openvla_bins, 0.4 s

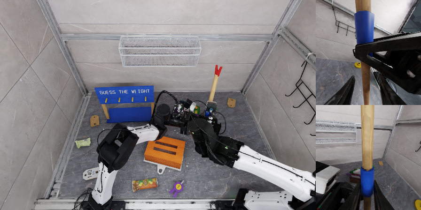R 211 38 712, 29 -60 74, 96 19 -22, 22. L 197 91 747, 96 15 -25, -29 46 -84, 50. Camera 891, 1 -64 -77

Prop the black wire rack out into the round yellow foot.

128 128 128 128 128 128 0 132 128 127 128 128 128 138
